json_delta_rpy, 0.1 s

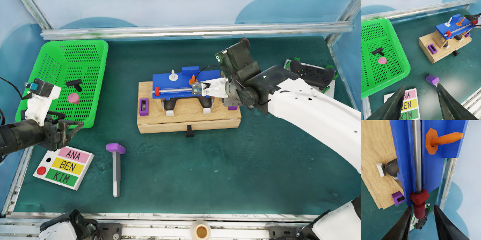R 407 -106 164, 65 4 -76, 76 4 65, 41. L 260 315 218, 64 -37 -67, -44 -90 8, 59. Camera 2 6 708, 47 5 -88, 2 -100 -5

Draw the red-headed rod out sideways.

{"right": {"grip": 0.44}, "left": {"position": {"x": 0.2, "y": 1.4, "z": 2.1}, "rotation": {"roll": 0.2, "pitch": -1.3, "yaw": -0.5}, "grip": 0.66}}
